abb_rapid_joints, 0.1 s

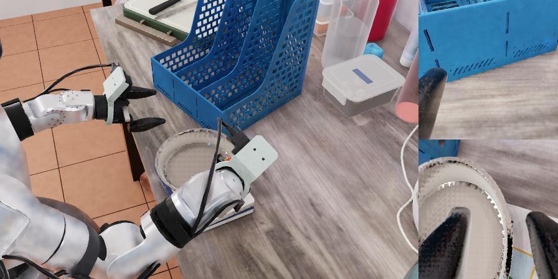R joints -40 -17 -9 7 28 82 14, 376 -83 78, 57 53 -63, 29 -84 -45, 36. L joints 3 10 2 -9 -5 15 -15, 334 161 68, 94 -20 -27, -22 -97 -5, 78. Camera 68 -498 706, 36 59 -72, 86 -52 0
T_ROB_R: MoveAbsJ [-40.3,-17.0,-9.4,7.0,28.3,81.6,13.9], vmax, fine, tool0;
T_ROB_R: g_MoveTo 36.0;
T_ROB_L: MoveAbsJ [2.6,10.5,1.6,-8.8,-4.6,15.1,-14.7], vmax, fine, tool0;
T_ROB_L: g_MoveTo 78.0;

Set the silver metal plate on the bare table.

T_ROB_R: MoveAbsJ [-38.6,-15.9,-6.0,12.6,26.3,73.8,15.3], vmax, fine, tool0;
T_ROB_R: g_MoveTo 30.0;
